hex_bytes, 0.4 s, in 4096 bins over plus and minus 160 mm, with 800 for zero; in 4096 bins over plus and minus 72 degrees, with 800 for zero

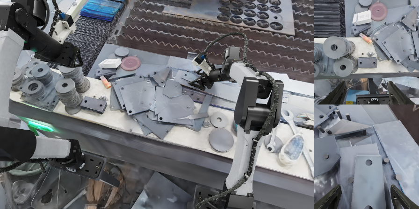R 180 727 528, -68 66 33, 50 8 86, 77. L -279 476 413, 13 93 35, 96 -3 -28, 66. Camera 753, 0 88 47, 100 0 0

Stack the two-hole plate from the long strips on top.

7FD7FD80A8008008002DC7FC80A8077FB7FE8054A4
